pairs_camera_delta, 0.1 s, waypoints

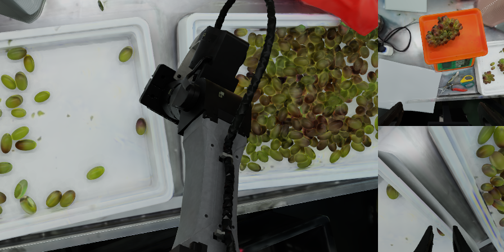R -34 -46 1038, -25 -10 96, 84 48 27, 26. L -534 104 504, -35 -49 80, 93 -5 37, 93. Camera 1054, 39 2 -92

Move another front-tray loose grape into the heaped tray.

R: position x=-46 y=-37 z=-28 rotation rx=+5.6 ry=+6.5 rz=+13.7 grip=+1 | L: position x=+0 y=+0 z=+0
